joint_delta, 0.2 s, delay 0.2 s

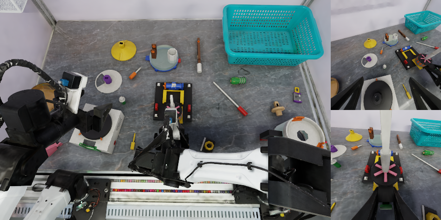R joints 80 104 58 -32 61 72, 207 -6 82, 88 -6 -47, -3 -100 7, 26. L joints -10 35 38 -36 13 8, 236 219 206, 76 -37 -54, -44 -90 0, 95. Camera 5 -2 693, 38 3 -92, 1 -100 -3

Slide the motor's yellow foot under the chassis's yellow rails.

R480507473595499469474
